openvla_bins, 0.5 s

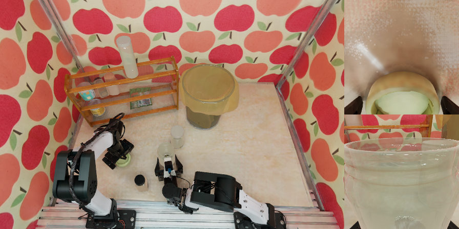R -24 206 906, -17 -79 59, 99 -15 8, 77. L -245 213 954, 2 56 83, 61 -66 43, 95. Camera 919, -2 -57 -82

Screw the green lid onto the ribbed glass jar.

128 128 128 128 128 128 161 128 129 129 126 128 128 246
